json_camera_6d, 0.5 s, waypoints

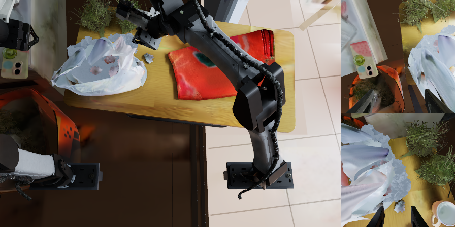R -99 -236 785, -63 -2 77, 31 -92 23, 38. L -383 -198 671, 7 -15 99, 98 21 -4, 70. Camera 871, 3 -23 -97
{"right": {"position": [-0.099, -0.236, 0.785], "rotation": [-0.709, -0.385, -0.591, 0.308, -0.923, 0.232], "gripper": 0.038}, "left": {"position": [-0.383, -0.198, 0.671], "rotation": [0.205, -0.966, -0.158, 0.976, 0.213, -0.038], "gripper": 0.070}}

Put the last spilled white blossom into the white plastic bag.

{"right": {"position": [-0.052, -0.223, 0.841], "rotation": [-0.730, -0.089, -0.678, -0.101, -0.967, 0.236], "gripper": 0.038}, "left": {"position": [-0.383, -0.198, 0.671], "rotation": [0.204, -0.966, -0.159, 0.976, 0.213, -0.040], "gripper": 0.070}}
